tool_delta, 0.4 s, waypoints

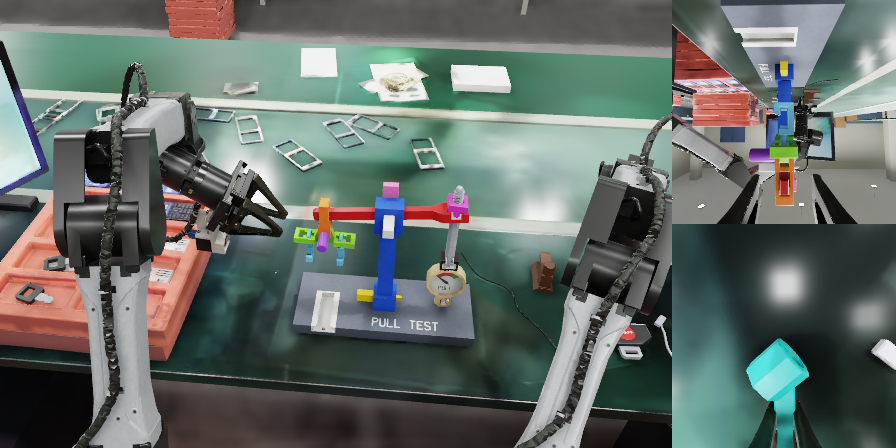R 482 715 681, 34 94 3, -13 8 -99, 12. L -87 552 662, 85 51 -10, 12 0 99, 38. Camera 730, 0 64 76, 100 0 0

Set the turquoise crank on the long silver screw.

R503499492500500500488 L500500500500500500501
